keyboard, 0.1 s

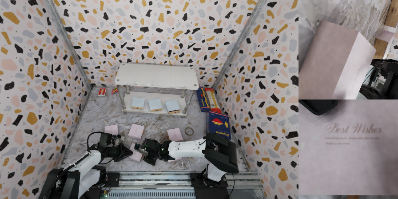R -3 847 246, -42 90 14, 33 1 94, 43. L -97 821 255, 83 54 13, 50 -83 25, 4. Camera 870, 1 77 64, 100 -2 0

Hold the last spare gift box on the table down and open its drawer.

L> a1 f2 s1
